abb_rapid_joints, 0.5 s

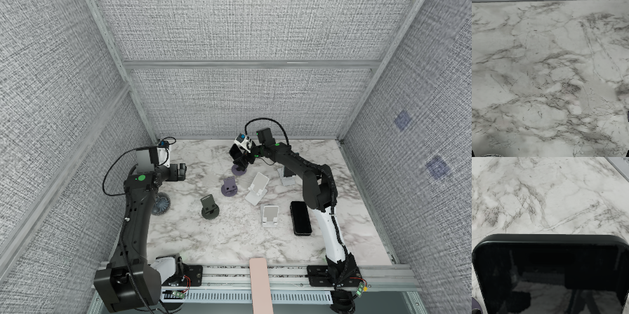R joints 27 137 116 -21 -36 -26, 513 60 121, 29 79 -55, 93 -35 -2, 98. L joints 9 68 66 -43 9 8, 338 329 247, 73 -5 -68, -6 -100 1, 98. Camera -127 67 876, 64 1 -77, 0 -100 -1
T_ROB_R: MoveAbsJ [26.6,136.6,116.1,-21.0,-35.7,-25.7], vmax, fine, tool0;
T_ROB_R: g_MoveTo 98.0;
T_ROB_L: MoveAbsJ [8.9,67.5,66.4,-42.8,9.0,7.9], vmax, fine, tool0;
T_ROB_L: g_MoveTo 97.6;

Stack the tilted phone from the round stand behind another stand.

T_ROB_R: MoveAbsJ [26.6,136.5,115.9,-21.1,-35.5,-25.9], vmax, fine, tool0;
T_ROB_R: g_MoveTo 31.4;
T_ROB_L: g_MoveTo 98.2;
